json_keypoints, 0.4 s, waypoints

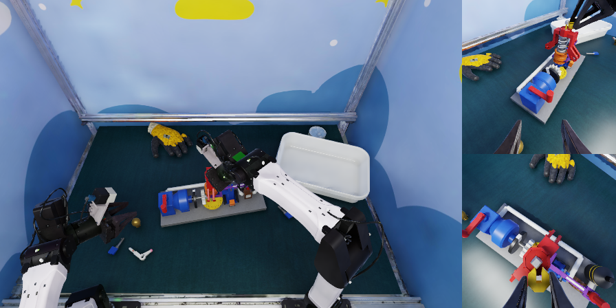R 343 -13 214, 45 41 -79, 69 -72 2, 22. L 233 234 198, 65 -66 -38, -71 -70 -1, 42. Camera -125 -58 883, 64 -1 -77, -1 -100 0
{"right": {"points": [289.2, -61.7, 309.7, 328.8, 2.3, 213.9, 357.6, -27.9, 214.7]}, "left": {"points": [154.6, 313.4, 243.1, 210.6, 212.7, 197.5, 254.9, 256.2, 198.0]}}

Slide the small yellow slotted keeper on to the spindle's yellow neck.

{"right": {"points": [298.0, -49.8, 307.6, 345.4, 6.5, 212.2, 359.1, -8.1, 212.6]}, "left": {"points": [154.6, 313.4, 243.2, 210.8, 212.9, 197.5, 254.7, 256.1, 198.1]}}
